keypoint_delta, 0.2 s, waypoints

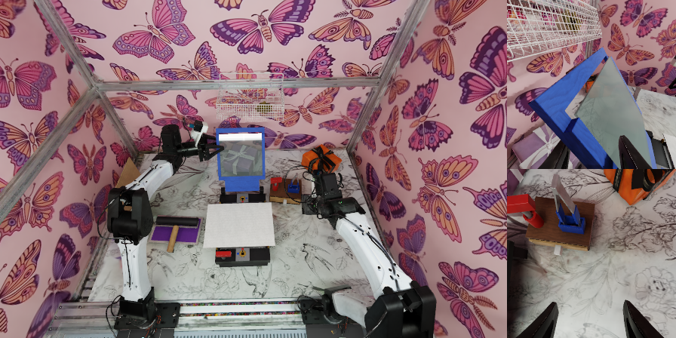R 212 711 413, -1 82 57, 100 0 2, 60. L -137 628 630, 95 9 29, 30 -12 -95, 45. Camera 888, 0 78 63, 100 1 0

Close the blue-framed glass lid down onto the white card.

R500500500504500500495500500 L501479463498508503502490496
